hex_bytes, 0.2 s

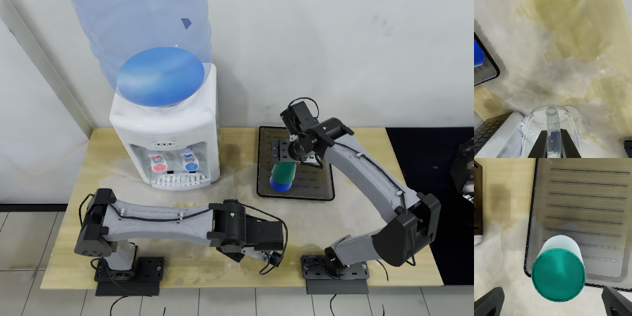R 167 711 465, -9 91 40, 100 8 4, 92. L 17 739 229, 9 95 31, -48 32 -82, 13. Camera 916, 1 84 54, 100 -1 0

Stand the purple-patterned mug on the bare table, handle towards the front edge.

8008008008008008000009087558B08697C8B1EFFF
